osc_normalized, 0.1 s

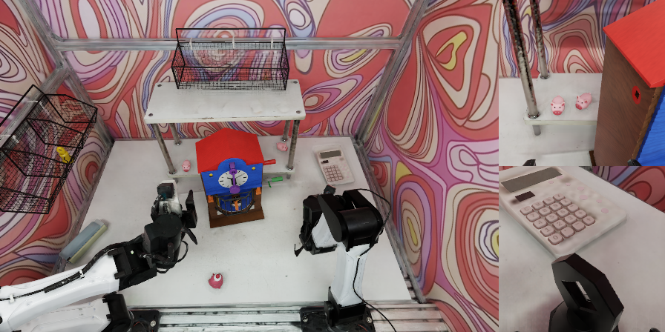R 382 -349 33, 79 -52 -34, -55 -84 0, 68. L 271 129 261, 99 0 -17, 1 -100 3, 50. Camera -123 -58 873, 63 -1 -78, -2 -100 -1

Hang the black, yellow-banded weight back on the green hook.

[-0.002, -0.001, 0.001, 0.000, 0.000, 0.000, -0.58, 0.002, 0.105, 0.020, -0.002, 0.038, -0.038, -0.17]
